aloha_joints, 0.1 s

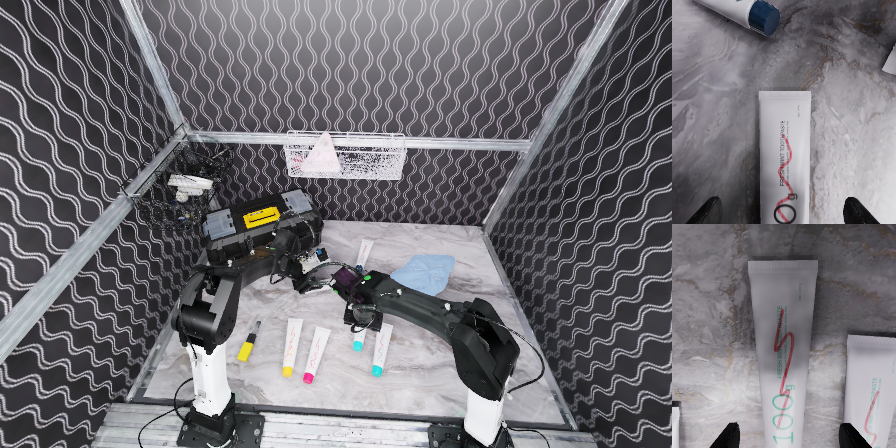R joints 49 109 82 -59 10 58, 269 -42 69, 19 -5 -98, -19 -98 2, 54. L joints -13 113 75 -27 34 47, 414 110 65, 23 -62 -75, -93 -36 1, 64. Camera -93 23 838, 70 3 -71, 5 -100 1
[-0.232, 1.966, 1.312, -0.463, 0.587, 0.814, 0.71, 0.855, 1.910, 1.437, -1.022, 0.178, 1.019, 0.61]

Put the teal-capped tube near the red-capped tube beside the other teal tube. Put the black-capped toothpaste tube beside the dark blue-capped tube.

[-0.226, 2.028, 1.254, -0.348, 0.590, 0.822, 0.72, 0.854, 1.946, 1.335, -0.884, 0.177, 1.013, 0.61]
